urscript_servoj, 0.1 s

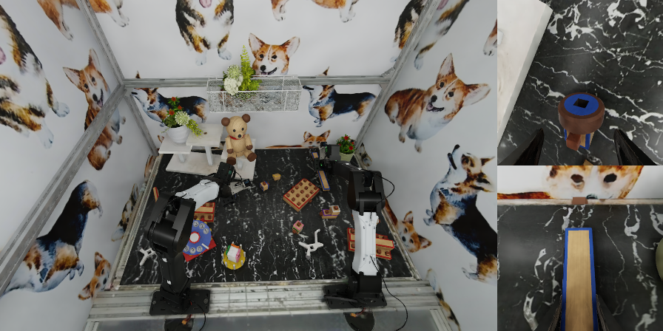R joints -4 141 102 -6 -3 -2, 627 -331 17, 72 1 -70, 2 -100 0, 31. L joints -21 108 70 -25 0 50, 414 145 60, 44 -15 -89, -86 -35 -37, 67. Camera -130 71 884, 65 -2 -76, -3 -100 0
servoj([-0.0662, 2.4539, 1.7860, -0.1035, -0.0564, -0.0425]) # right
rq_move(168) # right
servoj([-0.3710, 1.8798, 1.2226, -0.4302, -0.0073, 0.8707]) # left
rq_move(67) # left

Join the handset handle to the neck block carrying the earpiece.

servoj([-0.0644, 2.4536, 1.7851, -0.1117, -0.0585, -0.0431]) # right
rq_move(255) # right
servoj([-0.3749, 1.9270, 1.2308, -0.3851, -0.0111, 0.8634]) # left
rq_move(65) # left
